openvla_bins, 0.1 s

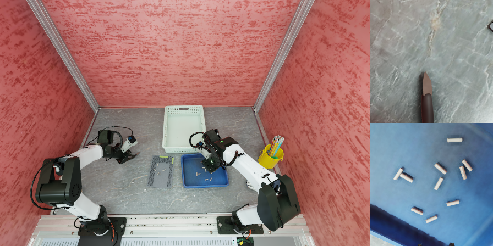R 125 217 839, -9 53 84, 79 -47 39, 20. L -303 177 952, 43 25 87, 64 59 -49, 38. Camera 888, 0 -64 -77

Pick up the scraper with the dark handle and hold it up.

128 128 128 128 128 128 51 128 129 130 127 125 126 101
